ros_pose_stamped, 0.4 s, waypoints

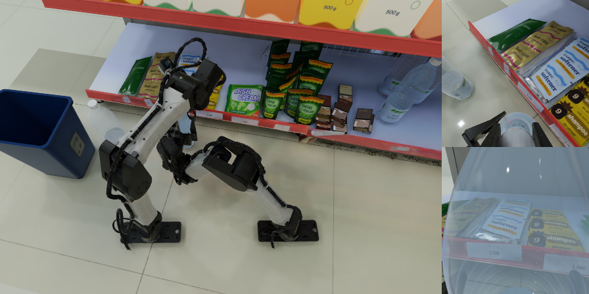R 372 139 155, 100 -9 -1, -9 -100 2, 94. L 374 142 296, 61 53 -59, 64 -77 -2, 29. Camera -192 -19 961, 49 1 -87, -1 -100 -2
right_pose: {position: {x: 0.3718, y: 0.1391, z: 0.1555}, orientation: {x: 0.710, y: -0.024, z: 0.703, w: 0.038}}
right_gripper: {position: 0.0937}
left_pose: {position: {x: 0.3739, y: 0.1416, z: 0.2961}, orientation: {x: -0.840, y: -0.299, z: -0.423, w: 0.162}}
left_gripper: {position: 0.0287}

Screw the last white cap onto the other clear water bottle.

right_pose: {position: {x: 0.3723, y: 0.1384, z: 0.1545}, orientation: {x: 0.711, y: -0.023, z: 0.702, w: 0.040}}
right_gripper: {position: 0.0365}
left_pose: {position: {x: 0.3748, y: 0.1409, z: 0.2856}, orientation: {x: -0.841, y: -0.300, z: -0.422, w: 0.160}}
left_gripper: {position: 0.0000}
